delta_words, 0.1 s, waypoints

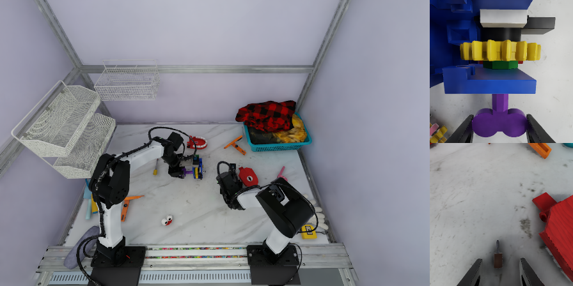R 82 861 428, 3 69 72, 100 1 -4, 40. L -159 829 465, 27 96 1, 6 -1 -100, 54. Camera 883, 0 79 62, 100 -1 0

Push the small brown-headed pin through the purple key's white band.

R left 3 down 10 away 3 tipnear 1 ccw 2 open 1 L right 1 tipaway 0 close 41
